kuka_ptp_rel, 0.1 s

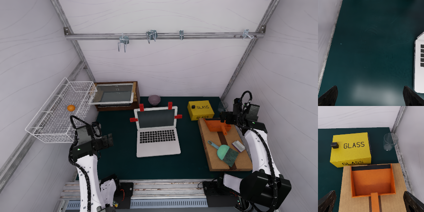R joints -18 70 65 -36 -10 -8, 349 -384 248, 76 -6 -64, -8 -100 0, 93. L joints 23 49 55 -62 7 9, 213 375 200, 57 11 -81, 17 -98 -1, 92. Camera -134 52 890, 66 0 -75, -1 -100 0

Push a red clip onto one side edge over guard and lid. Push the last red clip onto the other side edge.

END
